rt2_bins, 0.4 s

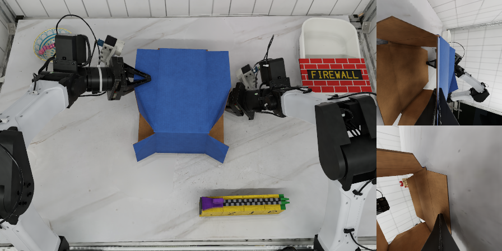R 426 -86 13, 20 79 -58, -14 -56 -82, 0. L 422 109 158, 23 -91 -36, 0 -37 93, 3. Camera -7 6 846, 40 0 -91, -1 -100 0

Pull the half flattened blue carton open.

0 128 123 134 129 126 128 255 128 128 127 128 128 127 140
